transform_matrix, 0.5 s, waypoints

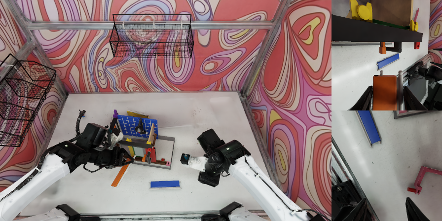R 154 -215 141, 11 14 -98, 94 -35 5, 53. L 198 92 173, 15 -65 -75, -13 -76 64, 43. Camera -120 -59 872, 64 -1 -77, -1 -100 0
right matrix: 0.333 0.937 0.106 0.154 0.928 -0.345 0.140 -0.215 0.167 0.052 -0.985 0.141; gripper: 0.053
left matrix: 0.981 -0.131 0.146 0.198 -0.004 -0.760 -0.650 0.092 0.196 0.637 -0.745 0.173; gripper: 0.043

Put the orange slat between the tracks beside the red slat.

right matrix: 0.348 0.928 0.132 0.160 0.919 -0.365 0.150 -0.193 0.188 0.069 -0.980 0.153; gripper: 0.055
left matrix: 0.937 0.297 0.185 0.214 0.342 -0.666 -0.663 0.107 -0.073 0.684 -0.726 0.199; gripper: 0.000
